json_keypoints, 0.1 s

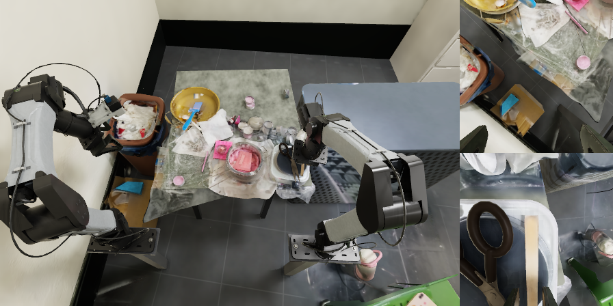R 264 -262 71, 14 -4 -99, -18 -98 2, 21. L 240 328 214, 30 -39 -87, -78 -63 1, 84. Camera -166 -30 821, 52 2 -86, 4 -100 0
{"right": {"points": [247.4, -256.9, 189.5, 267.6, -241.8, 70.4, 260.4, -282.1, 71.1]}, "left": {"points": [204.1, 374.6, 318.7, 199.6, 295.7, 214.5, 280.7, 360.9, 213.6]}}

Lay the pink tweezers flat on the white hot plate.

{"right": {"points": [245.8, -257.2, 191.7, 267.2, -241.2, 72.9, 259.9, -282.6, 73.4]}, "left": {"points": [204.2, 374.7, 318.5, 199.5, 295.9, 214.1, 280.9, 361.1, 213.4]}}
